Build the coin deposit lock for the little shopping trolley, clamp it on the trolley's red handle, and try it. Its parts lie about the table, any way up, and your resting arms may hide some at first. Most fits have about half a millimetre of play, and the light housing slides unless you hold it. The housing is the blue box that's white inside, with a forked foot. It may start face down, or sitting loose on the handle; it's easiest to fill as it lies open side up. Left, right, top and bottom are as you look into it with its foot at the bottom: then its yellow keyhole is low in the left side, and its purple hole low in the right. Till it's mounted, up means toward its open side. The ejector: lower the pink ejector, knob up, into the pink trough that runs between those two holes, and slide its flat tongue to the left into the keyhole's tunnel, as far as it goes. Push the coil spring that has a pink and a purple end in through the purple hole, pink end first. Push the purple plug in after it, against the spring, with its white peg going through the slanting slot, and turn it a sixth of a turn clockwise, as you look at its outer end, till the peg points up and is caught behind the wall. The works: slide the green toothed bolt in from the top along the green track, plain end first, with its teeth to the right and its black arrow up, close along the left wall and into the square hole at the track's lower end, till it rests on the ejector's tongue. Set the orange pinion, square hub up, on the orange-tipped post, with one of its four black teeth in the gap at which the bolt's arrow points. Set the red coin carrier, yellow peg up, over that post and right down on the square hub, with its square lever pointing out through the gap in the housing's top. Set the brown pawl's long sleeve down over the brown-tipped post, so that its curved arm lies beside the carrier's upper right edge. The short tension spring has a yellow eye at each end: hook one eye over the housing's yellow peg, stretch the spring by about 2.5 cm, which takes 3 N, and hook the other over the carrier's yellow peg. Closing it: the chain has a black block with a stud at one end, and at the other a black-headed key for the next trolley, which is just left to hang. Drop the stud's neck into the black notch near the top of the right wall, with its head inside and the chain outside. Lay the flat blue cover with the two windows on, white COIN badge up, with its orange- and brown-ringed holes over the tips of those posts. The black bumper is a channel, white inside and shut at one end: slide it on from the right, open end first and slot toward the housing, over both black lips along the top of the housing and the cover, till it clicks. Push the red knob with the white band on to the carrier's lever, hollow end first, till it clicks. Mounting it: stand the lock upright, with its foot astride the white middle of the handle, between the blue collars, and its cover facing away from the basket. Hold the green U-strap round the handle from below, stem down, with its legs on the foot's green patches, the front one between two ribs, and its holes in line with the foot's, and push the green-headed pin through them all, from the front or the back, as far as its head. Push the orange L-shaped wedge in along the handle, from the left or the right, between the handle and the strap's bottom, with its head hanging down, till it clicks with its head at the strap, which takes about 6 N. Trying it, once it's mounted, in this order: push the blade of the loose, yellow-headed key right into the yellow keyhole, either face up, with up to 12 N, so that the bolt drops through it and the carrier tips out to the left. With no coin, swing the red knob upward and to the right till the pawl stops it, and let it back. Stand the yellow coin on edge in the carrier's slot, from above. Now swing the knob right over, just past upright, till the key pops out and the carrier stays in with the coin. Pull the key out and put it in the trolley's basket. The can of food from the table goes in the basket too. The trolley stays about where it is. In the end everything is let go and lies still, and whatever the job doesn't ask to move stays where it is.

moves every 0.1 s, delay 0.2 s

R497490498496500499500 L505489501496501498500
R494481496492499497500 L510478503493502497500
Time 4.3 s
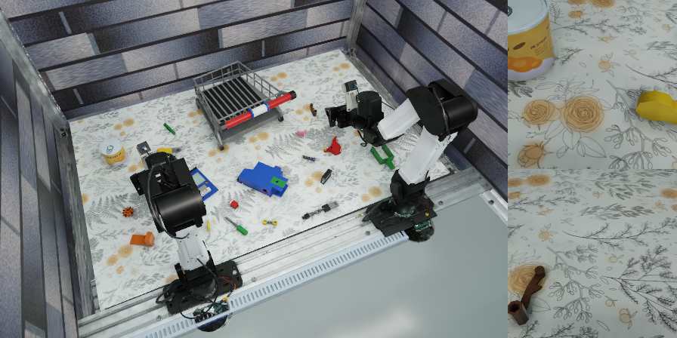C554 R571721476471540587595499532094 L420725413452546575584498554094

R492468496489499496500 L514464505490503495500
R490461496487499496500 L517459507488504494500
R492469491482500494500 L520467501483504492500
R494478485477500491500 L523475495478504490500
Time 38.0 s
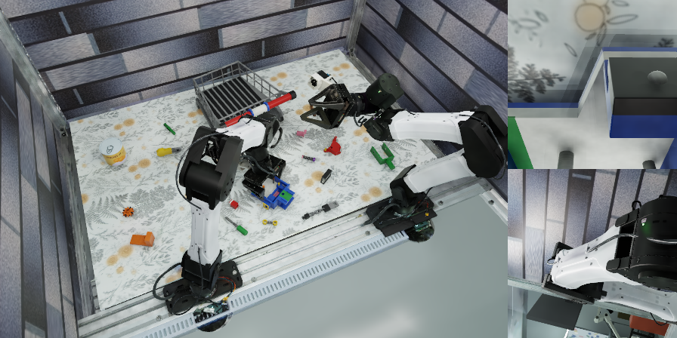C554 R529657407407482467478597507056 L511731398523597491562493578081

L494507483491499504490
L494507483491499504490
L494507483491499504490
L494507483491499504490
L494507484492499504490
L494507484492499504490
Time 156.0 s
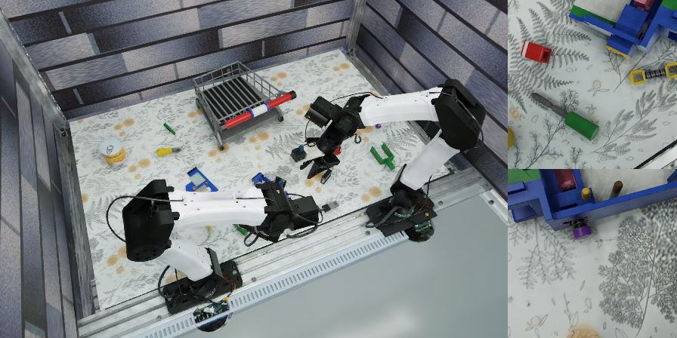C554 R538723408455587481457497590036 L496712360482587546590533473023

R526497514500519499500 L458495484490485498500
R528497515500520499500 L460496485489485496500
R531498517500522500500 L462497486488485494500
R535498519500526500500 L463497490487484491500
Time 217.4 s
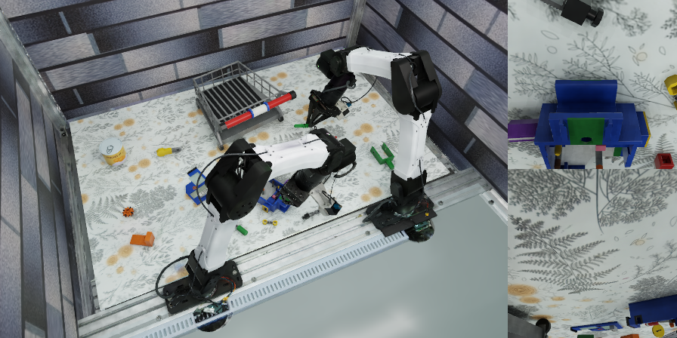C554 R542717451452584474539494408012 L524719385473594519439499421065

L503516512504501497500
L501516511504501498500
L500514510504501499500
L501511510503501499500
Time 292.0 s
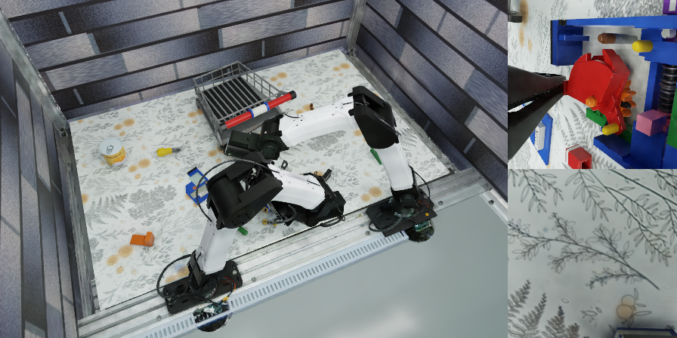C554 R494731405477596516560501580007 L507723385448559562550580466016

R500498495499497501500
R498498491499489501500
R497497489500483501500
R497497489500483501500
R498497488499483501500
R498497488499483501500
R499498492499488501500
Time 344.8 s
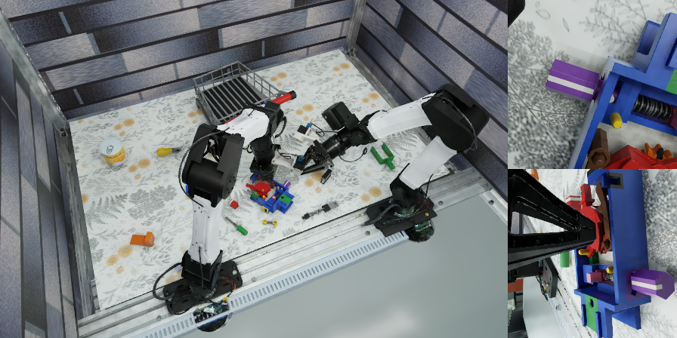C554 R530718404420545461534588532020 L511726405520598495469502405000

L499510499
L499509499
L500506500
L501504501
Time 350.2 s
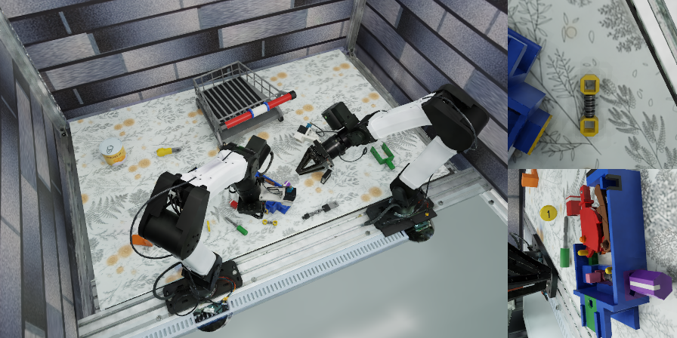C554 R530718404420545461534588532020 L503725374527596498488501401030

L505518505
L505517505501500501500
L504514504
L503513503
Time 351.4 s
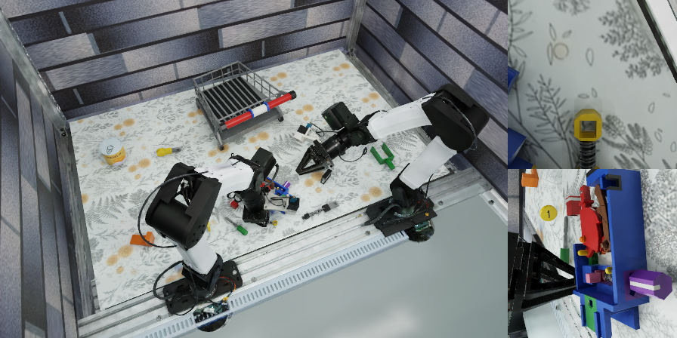C554 R530718404420545461534588532020 L506735373527596498488501401030

L498505500
L498505500
L498504500
L499503500
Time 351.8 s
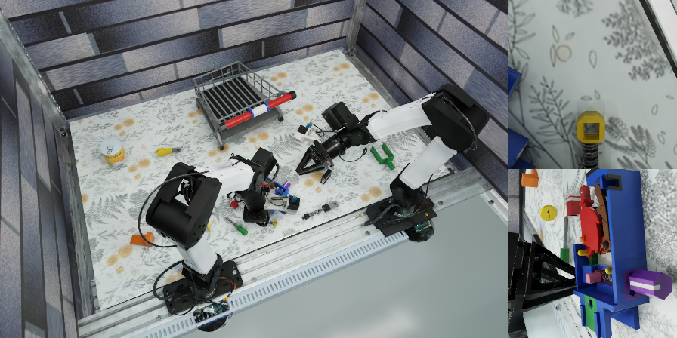C554 R530718404420545461534588532020 L506735373526596498488501401030

hold
hold
hold
hold
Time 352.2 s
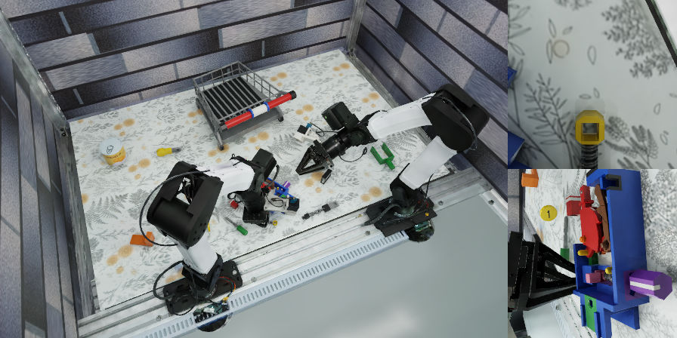C554 R530718404420545461534588532020 L505736374526597498488501401030

L500500500499500500478
L500500500499500500478
L500500500499500500488
hold
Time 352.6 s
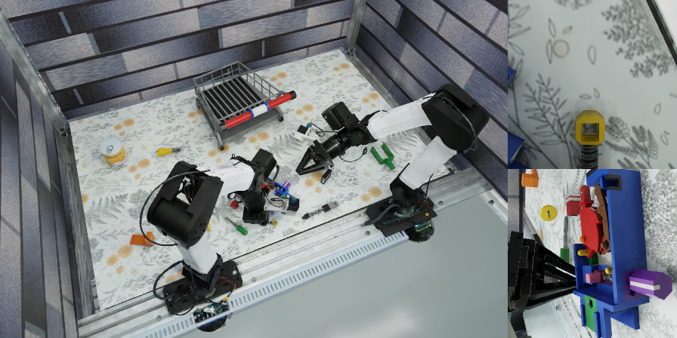C554 R530718404420545461534588532020 L505736374525597498488501401012

hold
hold
L501499501500500500505
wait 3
R508490501503500496540
R517481501506500492540
R522478500511500488527
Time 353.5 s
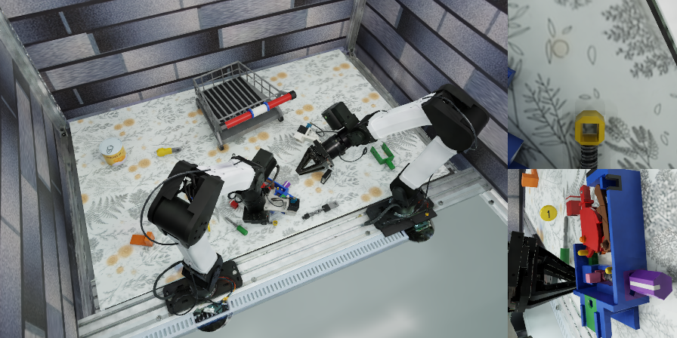C554 R531718404420546461535588532038 L505736374525597497488500401012

R525481498515500484506
R526496493515501479500
R526505490516502477500
R522509490517502478500 L498484500
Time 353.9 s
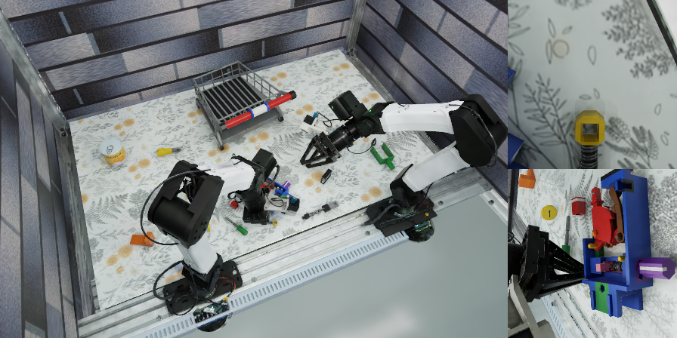C554 R536709404424557469541580544064 L505736374525597497488500401012

R519508494519503481500 L495469499500499500500
R514506500516504485500 L495465499
R512504501518505488500 L481467499499493500500
R510503501521506489500 L466475498495486502500
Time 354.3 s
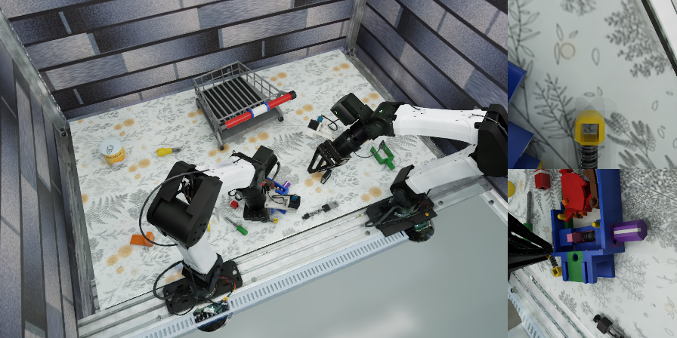C554 R541711399435573479552563557064 L506730375526597499488502401012

R508501502517506492500 L469485496494487503500
R508503504518508493500 L480483501495486502500
R508506504520509493500 L488480508495484502500
R508508500524508494500 L493477517495479502500
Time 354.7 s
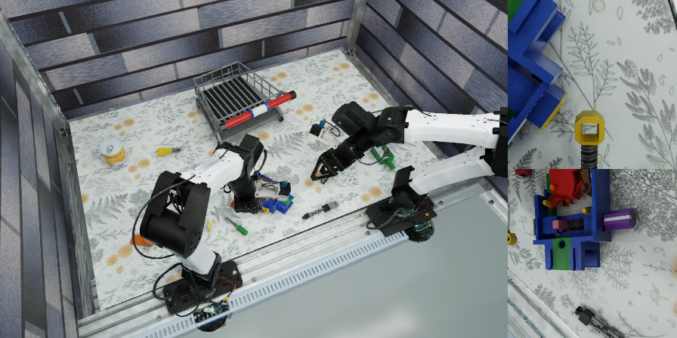C554 R542710396439579492556550567064 L498725376524597498502498400012

R508508500526509496500 L497478522494476503500
R506507504528511499500 L503481523493474504500
R502504506529512503500 L507482524492473504500
R498501508527513507500 L514483526493474504500
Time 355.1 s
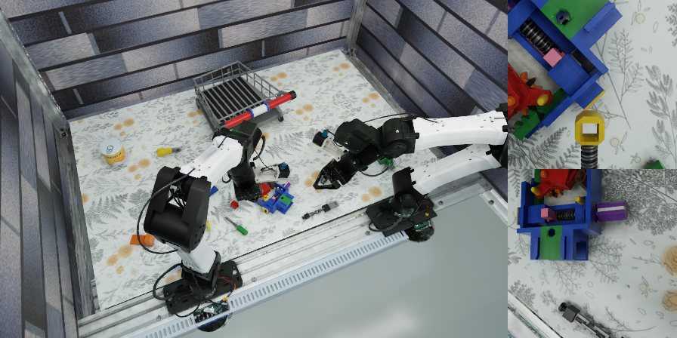C554 R545713390442581508555531578064 L499717384524597500522495403012

R496499509526513510500 L519484526494475504500
R495496511521513510500 L517488519494479504500
R493495509519512511500 L520490517495482503500
R492496507518511512500 L523492517496484503500
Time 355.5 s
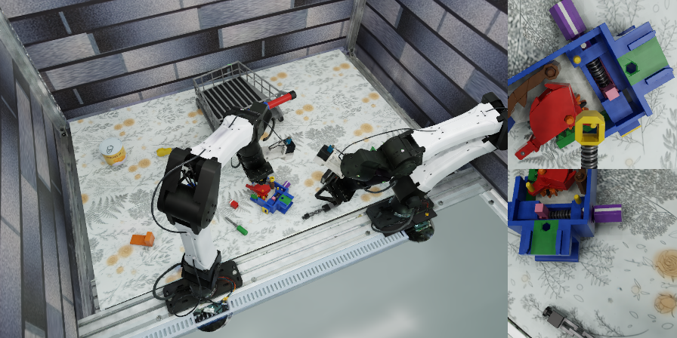C554 R545715386438574527555516582064 L506712394522597501543491410012

R493497502519509512500 L528493519496486503500
R491499498520508515500 L519495512497489503500
R488499495521508519500 L506498505498492503500
R484504492521507522500 L496499498498495503500
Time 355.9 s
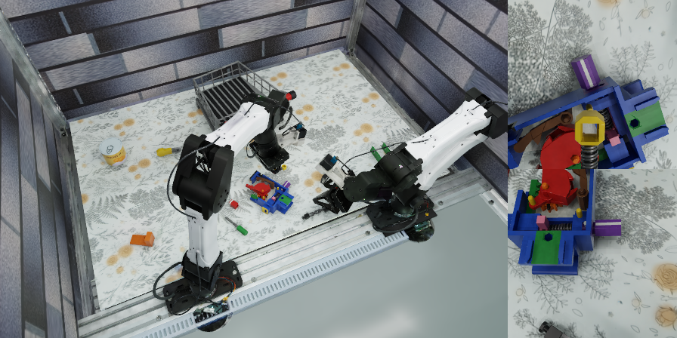C554 R543717384434564539556506583064 L515709401522598500554488417012

R480504490519507524500 L495499497499497502500
R482497495512507522500 L496499499
R480493496507507521500 L496499500
R481493498504506519500 L497499500
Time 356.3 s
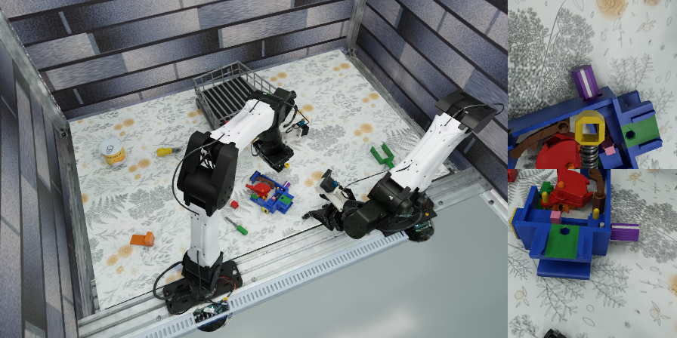C554 R540725380428548550555494583064 L515709401520598499557488419012

R483500498506505514500 L497499500
R489499500505503510500 L498498500
R489495503504503509500 L499498500
R490494507504503507500
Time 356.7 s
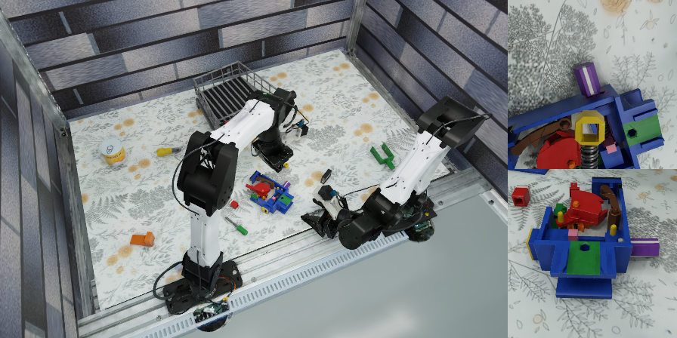C554 R535727378425539553557500582064 L515710401519598499558488419012

R491497509505503505500
R492498510505503503500
R492499510504503503500
R492499509504503502500
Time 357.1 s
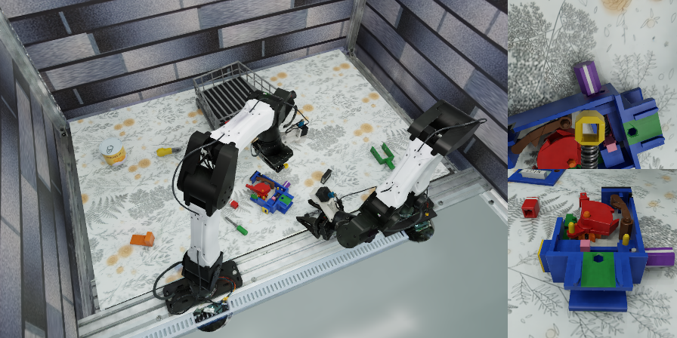C554 R532726378423535553557502582064 L515710400519598499558488419012

R493501508504502501500
R496501506503502501500
R498501504503501500500
R500501503
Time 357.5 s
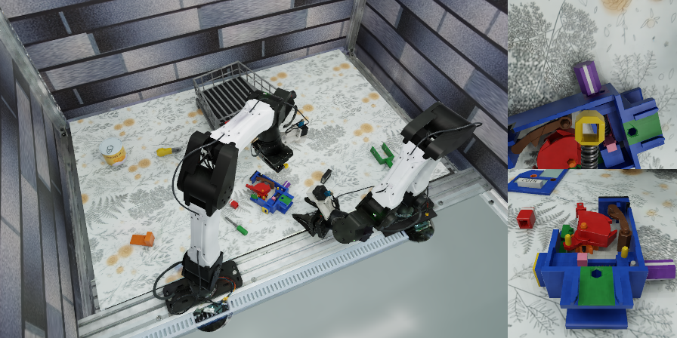C554 R530726380423533554558503581064 L515710400519598499558488419012

R501502504503501499500
R502503505503502499500
R502503505502502499500
R502502504
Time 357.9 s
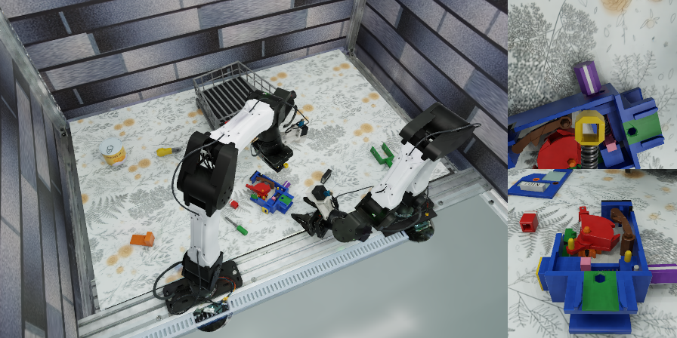C554 R529726380422532554558503582064 L515709400519598500558488419012

R501500503
R501500503
R501500502
R501500502
R501499502
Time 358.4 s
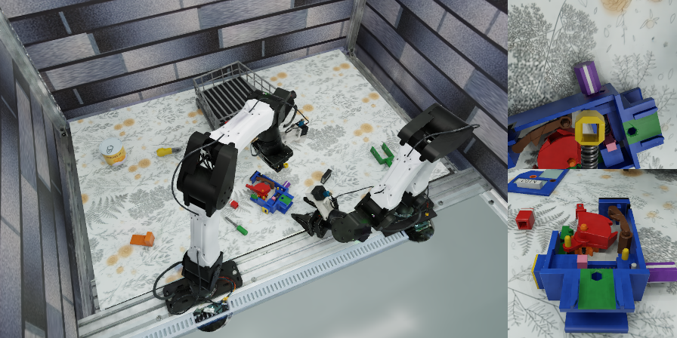C554 R529727380423533555558501581064 L515709400519598500558488419012

hold
hold
hold
hold
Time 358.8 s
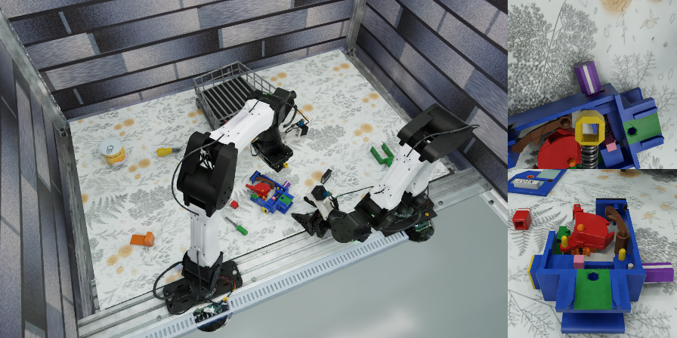C554 R530727381423532556559500581064 L515709400519598500558488419012

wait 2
R493499500499499501500
R487499501499497502500
R482501504499497502500
R480504503498495502500
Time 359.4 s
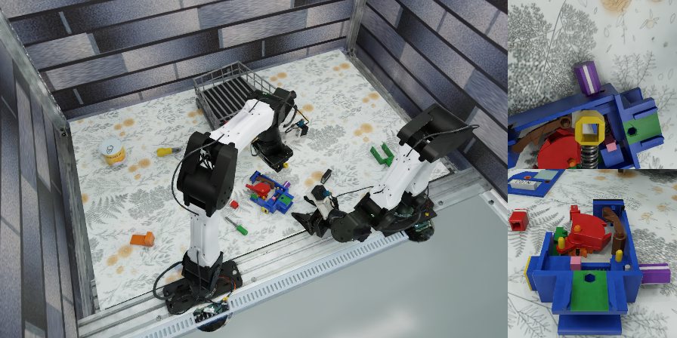C554 R529727382424531557560500580064 L515709400519598500558488419012

R481505502498495501500
R482504500498494501500
R483502498498494501500
R486501496498494502500
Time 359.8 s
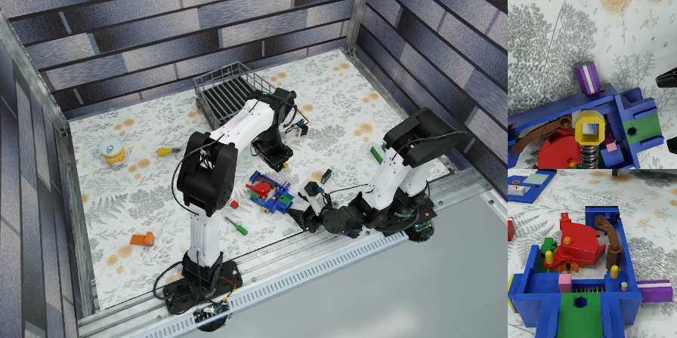C554 R525729386425531558561499579064 L515709400519598500558488419012

R488501495498495502500
R489502496498495501500
R489502498498496501500
R489503499498497500500
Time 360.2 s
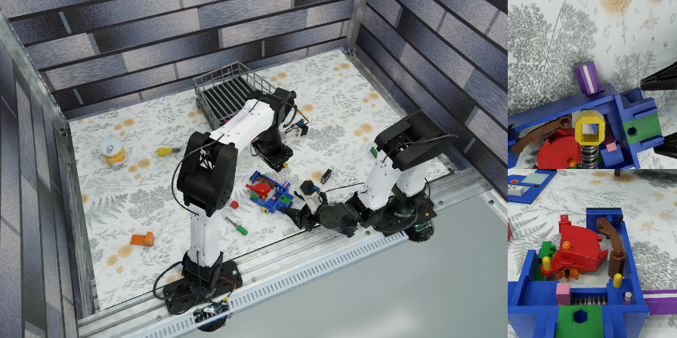C554 R523730388425531558561499579064 L515709400519598500558488419012

R489502497498496500500
R490501495498496501500
R492500494498496501500
R493500493498496501500
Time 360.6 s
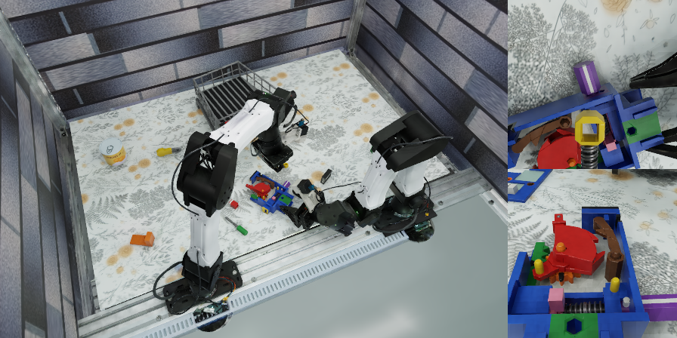C554 R522731389425532558561499579064 L515709400519598500558488419012

R493499493498496501500
R493499493498496501500
R493499494498497501500
R495499496
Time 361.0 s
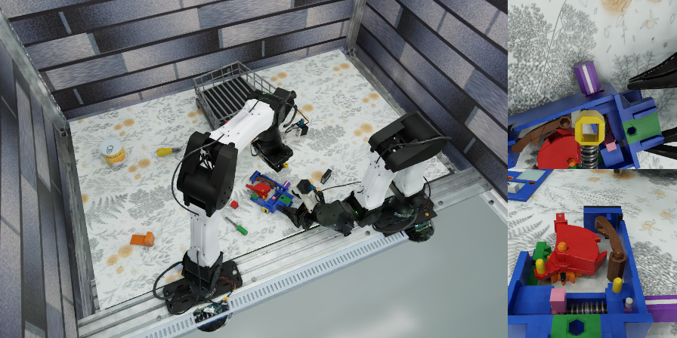C554 R521731389425532557560499580064 L515709400519598500558488419012

R498500498
hold
hold
hold
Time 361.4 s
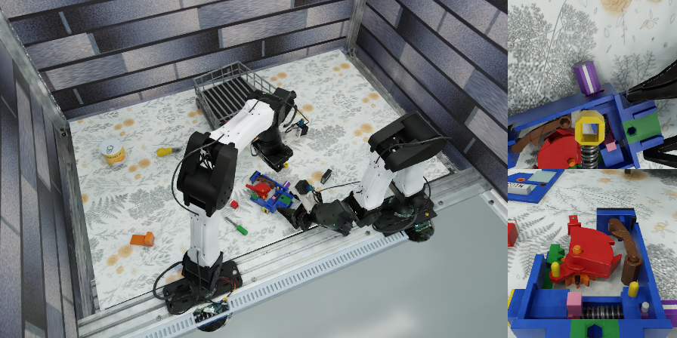C554 R520731387423532555558501581064 L515709400519598500558488419012

hold
R501500501500500500475
R501500501501500500475
R501500501501500500486
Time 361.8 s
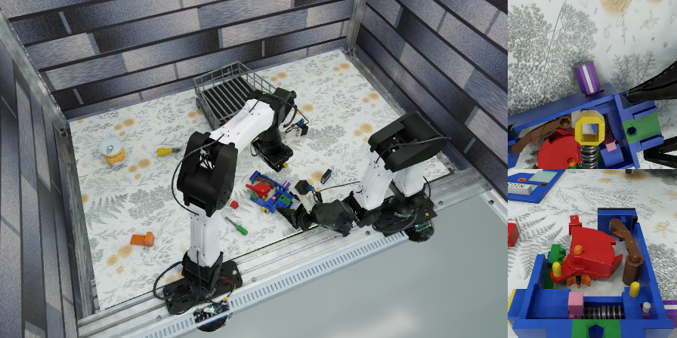C554 R520731387423532555558501581054 L515709400519598500558488419012

R501500500500500500492
R501500501500500500492
R501500501500500500492
hold
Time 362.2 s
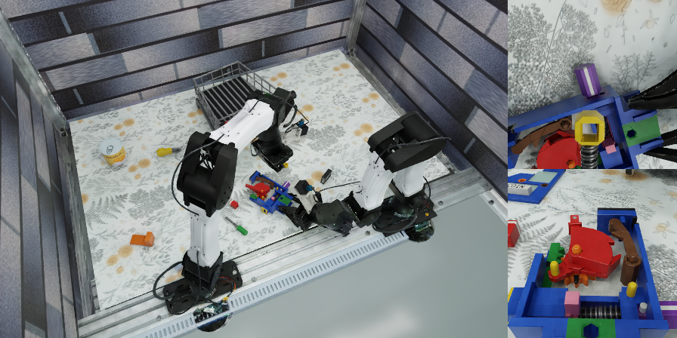C554 R520731387423532555558501581048 L515709400519598500558488419012

hold
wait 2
L494512493
L490521487
L487527482
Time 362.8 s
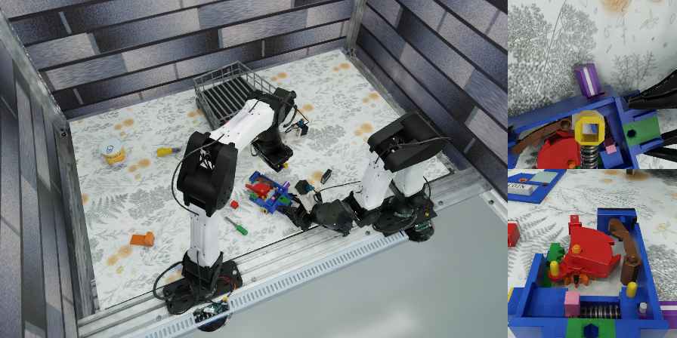C554 R520731387423532555558501581048 L514709400519598500558488419012

L489525486500500501500
L494519495
L496517499
L497517501
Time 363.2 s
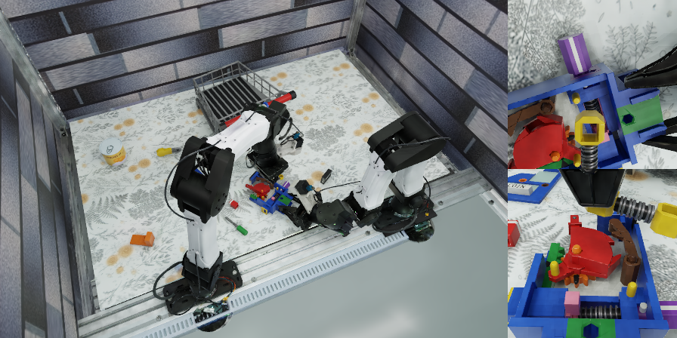C554 R520731387423532555558501581048 L511716394518598497558487420012

L497517500
L497516500
L496515500
L496515500
